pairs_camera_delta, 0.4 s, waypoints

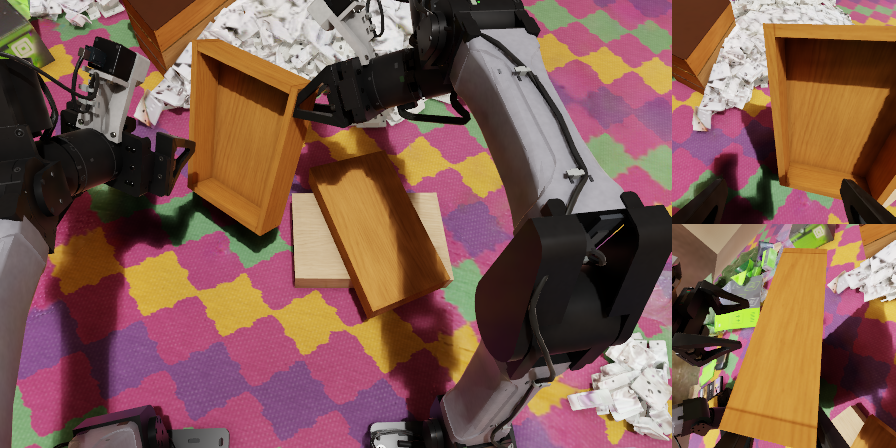R -38 -144 569, -90 13 41, 34 -37 86, 40. L -215 -105 565, 33 -38 87, 91 36 -19, 83. Camera 716, 8 -44 -90

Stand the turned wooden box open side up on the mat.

R: position x=+0 y=+0 z=+0 rotation rx=-0.1 ry=+0.0 rz=+0.0 grip=-40 | L: position x=+8 y=-23 z=+53 rotation rx=-1.2 ry=+11.7 rz=+2.9 grip=-1
